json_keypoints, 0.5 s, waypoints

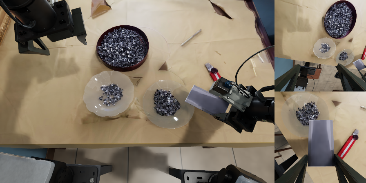R 216 -237 92, 31 38 -87, 86 -49 10, 66. L 306 191 247, 14 -4 -99, 30 -95 8, 92. Camera 59 1 549, 40 3 -92, 4 -100 -2
{"right": {"points": [178.1, -282.7, 196.0, 178.7, -216.0, 87.4, 253.0, -258.4, 95.8]}, "left": {"points": [289.2, 195.7, 366.1, 323.4, 138.1, 251.8, 289.3, 244.6, 243.0]}}

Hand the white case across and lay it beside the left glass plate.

{"right": {"points": [219.7, -133.7, 219.8, 239.9, -68.9, 113.0, 302.1, -118.3, 125.0]}, "left": {"points": [346.7, 146.1, 321.8, 376.5, 74.8, 214.2, 309.6, 163.0, 195.8]}}
